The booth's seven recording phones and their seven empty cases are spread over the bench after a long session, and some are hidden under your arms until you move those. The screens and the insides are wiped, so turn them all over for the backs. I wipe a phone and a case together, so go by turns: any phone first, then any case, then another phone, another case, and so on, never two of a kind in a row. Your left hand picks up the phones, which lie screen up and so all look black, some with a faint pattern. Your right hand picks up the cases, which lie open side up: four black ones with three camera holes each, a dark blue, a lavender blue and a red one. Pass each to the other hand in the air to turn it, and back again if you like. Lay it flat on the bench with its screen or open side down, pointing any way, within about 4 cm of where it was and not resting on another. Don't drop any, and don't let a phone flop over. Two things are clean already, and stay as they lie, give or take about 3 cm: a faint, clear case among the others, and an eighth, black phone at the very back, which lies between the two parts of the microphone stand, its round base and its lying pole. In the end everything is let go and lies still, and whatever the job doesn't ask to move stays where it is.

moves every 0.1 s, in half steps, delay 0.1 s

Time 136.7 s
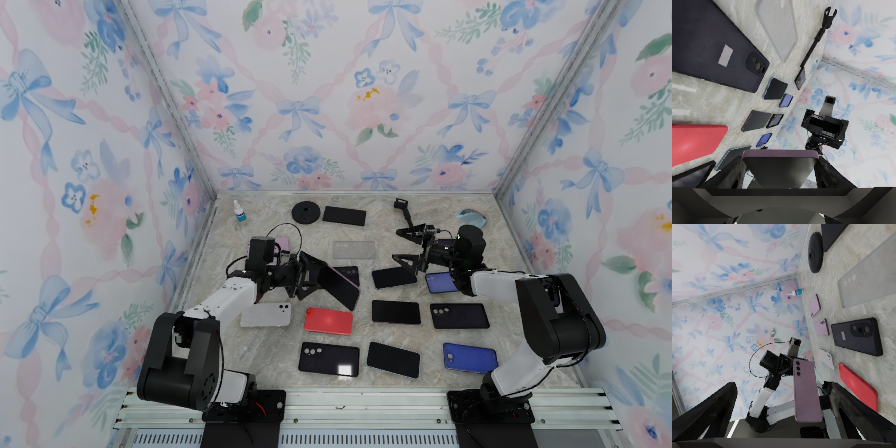C551 R540669370405506531500598482091 L499688360589536527522413544068

R488474447536474505500 L612364607590532444490
R491488464526482503500 L591362588585528451490
R494496468518486501500 L567370564575522457490
R493502472514488501500 L537390531559516468490
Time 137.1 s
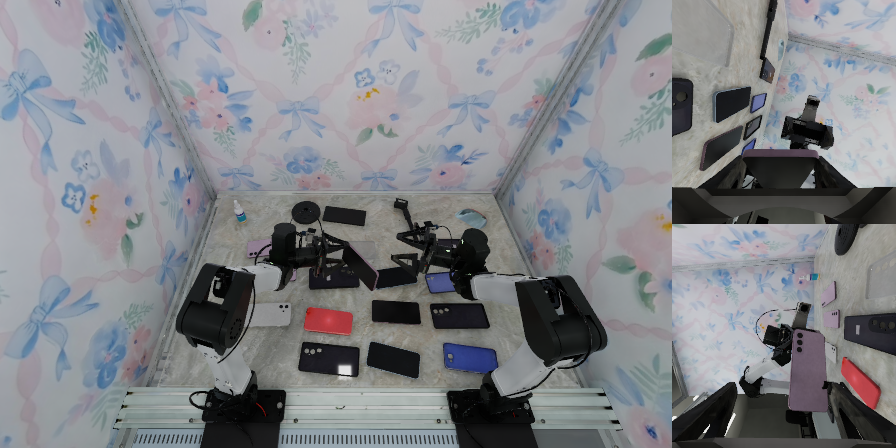C551 R540665367403501525499600493091 L514681373596515523509403523068

R493506474510488500500 L516412511545510478490
R494504478508490500500 L506428503536506484490
R496504487508494500500 L504440503529504487490
R499504494 L504446503526504491490
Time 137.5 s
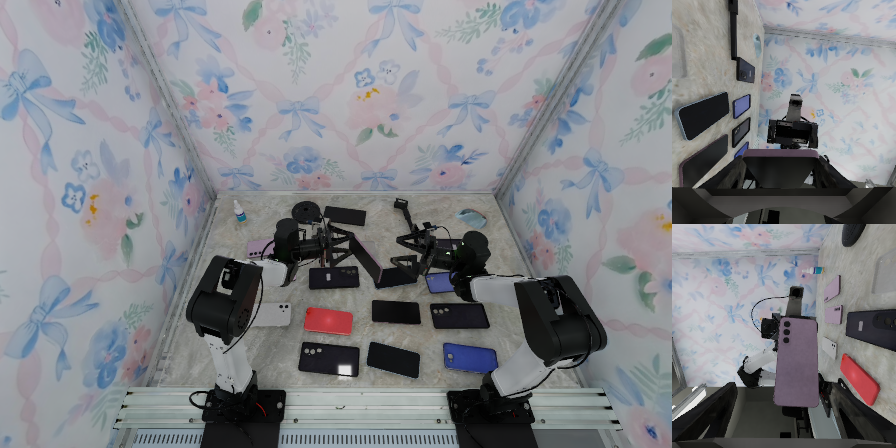C551 R539665364402499521499600497091 L517675375598505520502401512068

R500504500 L504450503524504490490
R500504502 L503456505522502492490
R499506504 L501464504520502494490
R499506504 L500476502515500497490
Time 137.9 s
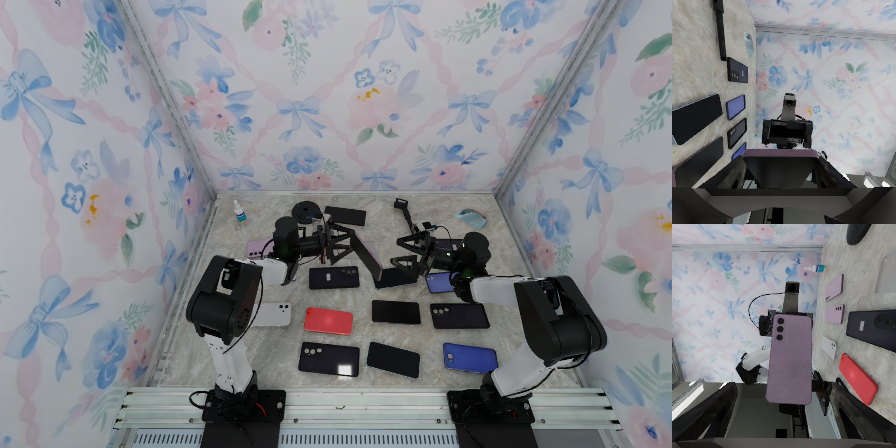C551 R539665363402499520499600500091 L517671376598501519500400506068

R501506504 L500486500509500498490
R501506504 L500492502506498499490
R501506504 L500496502
R502504502
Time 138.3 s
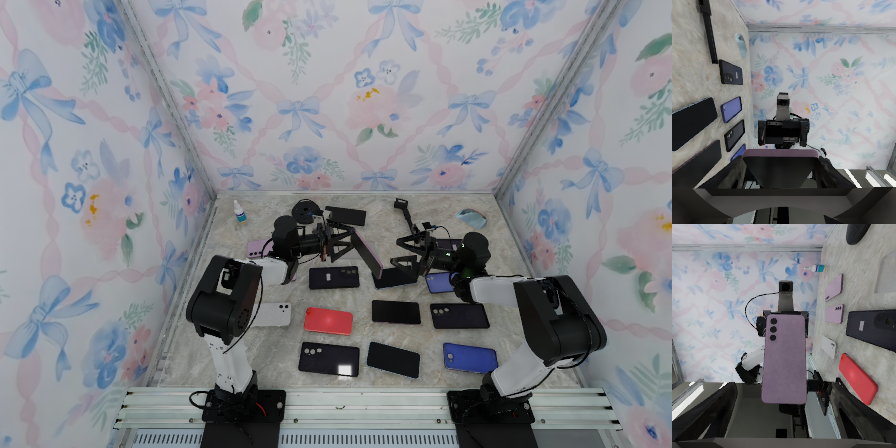C551 R539665363402499520499600500091 L517668376598499518498400502068

hold
hold
hold
R489500496
R478500490
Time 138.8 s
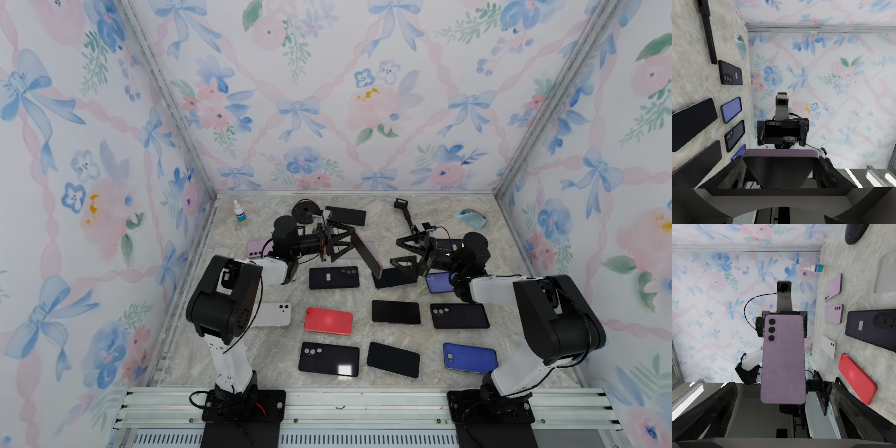C551 R539665363402499520499600499091 L517668376598498518498400501068

R455500479
R442498473
R451494479
R470488488502508500500
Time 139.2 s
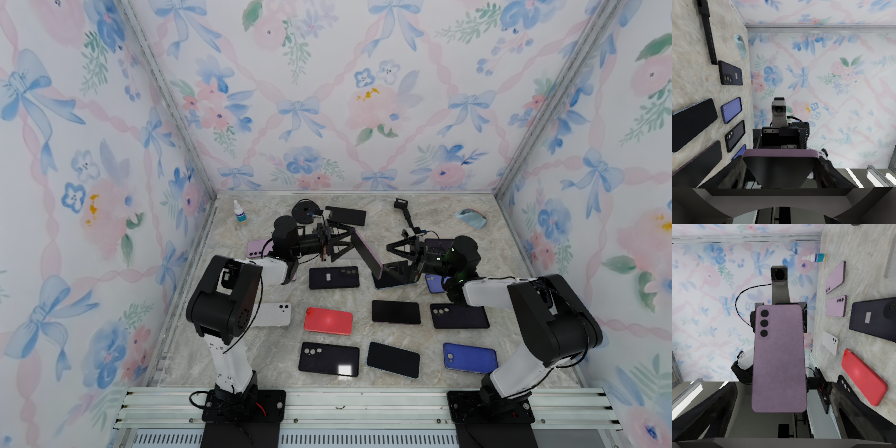C551 R531667359401500516500600497091 L517668376598498518498400500068

R490484500504510501500
R499484504504508501500
R502484502504506501500
R502486500504504501500
